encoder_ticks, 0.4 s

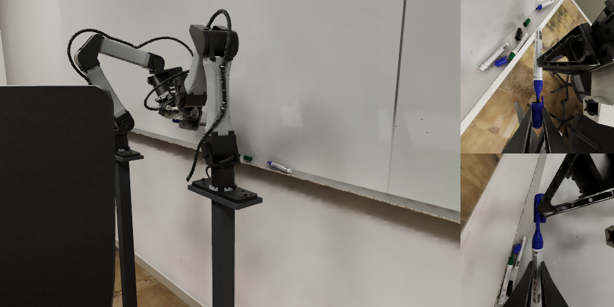R joints 74 93 43 22 24 -67, 191 90 126, 62 65 -43, 42 19 89, 13. L joints -11 62 45 -62 40 35, 165 168 137, 2 -65 -76, -77 -49 40, 17. Camera -624 -1083 330, 63 75 -22, 77 -64 0
2885,3107,2540,2293,2323,1282,13,1920,2758,2561,1348,2499,2446,17

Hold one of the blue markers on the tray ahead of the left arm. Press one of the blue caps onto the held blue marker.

2885,3111,2555,2291,2324,1278,0,1923,2761,2572,1342,2503,2450,0
